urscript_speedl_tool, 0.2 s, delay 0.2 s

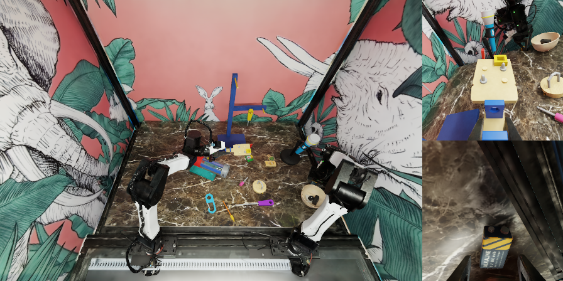R 547 859 390, 4 100 -6, 84 -7 -54, 48. L 77 702 493, 98 17 12, 5 35 -94, 20. Camera 886, 0 78 62, 100 0 0

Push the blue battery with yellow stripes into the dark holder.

speedl(in_tool([-0.003, -0.003, 0.020, 0.01, -0.01, 0.03]), a=5) # right
rq_move(123) # right
speedl(in_tool([0.000, 0.000, 0.000, 0.00, 0.00, 0.00]), a=5) # left
rq_move(255) # left
